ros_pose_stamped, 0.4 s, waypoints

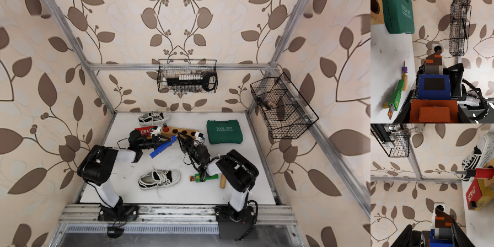R 361 -13 203, 77 63 11, 8 8 -99, 48. L 333 49 189, 13 -99 -2, -4 -3 100, 45. Camera -123 -57 912, 63 1 -77, 1 -100 -1
right_pose: {position: {x: 0.3615, y: -0.0127, z: 0.2027}, orientation: {x: -0.601, y: 0.288, z: -0.313, w: 0.677}}
right_gripper: {position: 0.0485}
left_pose: {position: {x: 0.3333, y: 0.0494, z: 0.1888}, orientation: {x: 0.714, y: 0.031, z: 0.063, w: 0.696}}
left_gripper: {position: 0.0447}

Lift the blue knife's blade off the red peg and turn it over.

right_pose: {position: {x: 0.3616, y: -0.0083, z: 0.1877}, orientation: {x: -0.618, y: 0.291, z: -0.304, w: 0.664}}
right_gripper: {position: 0.0487}
left_pose: {position: {x: 0.3268, y: 0.0463, z: 0.1899}, orientation: {x: 0.715, y: 0.020, z: 0.052, w: 0.697}}
left_gripper: {position: 0.0000}
